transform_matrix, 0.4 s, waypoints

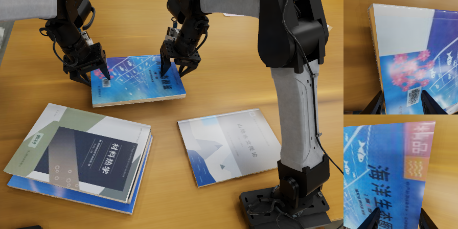R 410 -117 57, -1 27 -96, 3 -96 -27, 55. L 400 97 62, 0 -31 -95, 6 -95 31, 55. Camera -112 28 567, 58 -18 -80, -18 -98 9
right matrix: 0.999 0.033 -0.013 0.410 0.035 -0.961 0.273 -0.117 -0.003 -0.273 -0.962 0.057; gripper: 0.055
left matrix: 0.998 0.063 -0.002 0.400 0.059 -0.948 -0.313 0.097 -0.021 0.313 -0.950 0.062; gripper: 0.055

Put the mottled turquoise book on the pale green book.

right matrix: 0.998 0.064 0.027 0.414 0.051 -0.939 0.340 -0.101 0.048 -0.338 -0.940 0.089; gripper: 0.054
left matrix: 0.999 0.024 0.033 0.405 0.035 -0.924 -0.380 0.080 0.022 0.381 -0.924 0.092; gripper: 0.054
